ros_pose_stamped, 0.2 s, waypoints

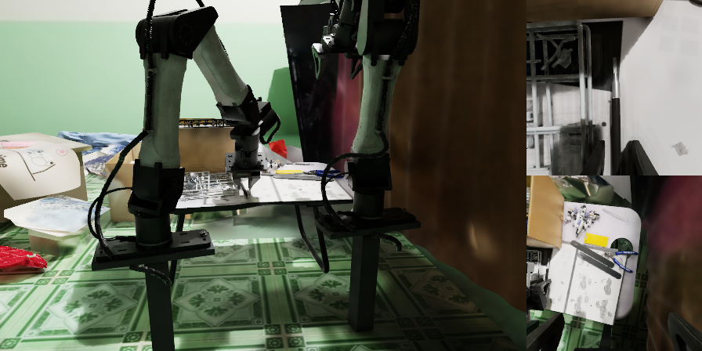R 281 -269 302, 49 1 -87, -1 -100 -1, 94. L 285 -18 18, 50 -6 -87, -13 -99 -1, 24. Camera -696 211 315, 93 -27 -26, -28 -96 -1
right_pose: {position: {x: 0.2809, y: -0.2695, z: 0.3023}, orientation: {x: -0.968, y: 0.005, z: -0.251, w: 0.005}}
right_gripper: {position: 0.0940}
left_pose: {position: {x: 0.2846, y: -0.0178, z: 0.0177}, orientation: {x: 0.963, y: -0.066, z: 0.259, w: 0.013}}
left_gripper: {position: 0.0242}

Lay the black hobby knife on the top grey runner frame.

right_pose: {position: {x: 0.2808, y: -0.2694, z: 0.3023}, orientation: {x: -0.968, y: 0.005, z: -0.251, w: 0.005}}
left_pose: {position: {x: 0.2828, y: -0.0156, z: 0.0099}, orientation: {x: 0.966, y: -0.068, z: 0.251, w: 0.005}}
